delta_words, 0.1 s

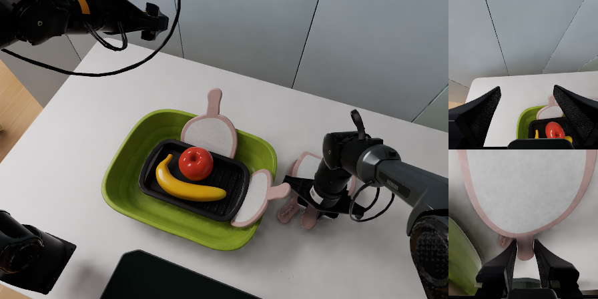R 194 659 203, -4 99 -11, 90 -1 -44, 32. L -153 374 476, 37 63 68, 91 -7 -42, 94. Camera 700, 0 88 47, 100 0 0

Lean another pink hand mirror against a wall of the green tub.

R right 6 up 41 away 28 tipaway 3 cw 6 tipleft 4 close 32 L right 0 close 1
